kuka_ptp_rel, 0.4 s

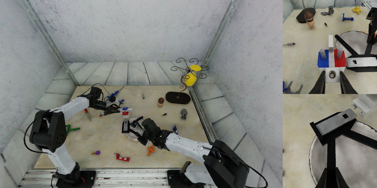R joints 46 79 35 -3 -10 -10, 224 -33 81, 35 60 -72, 86 -50 0, 15. L joints -9 108 76 -39 59 67, 367 97 147, 3 -88 -48, -100 -3 -1, 21. Camera -55 -55 792, 66 -1 -75, -1 -100 0

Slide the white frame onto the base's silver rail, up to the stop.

R: PTP_REL {A1 0.00, A2 -0.07, A3 -0.06, A4 -0.01, A5 0.01, A6 0.00}
R: GRIP(0.0)
L: PTP_REL {A1 -0.60, A2 -1.21, A3 -2.29, A4 2.42, A5 0.21, A6 -2.08}
L: GRIP(0.0)
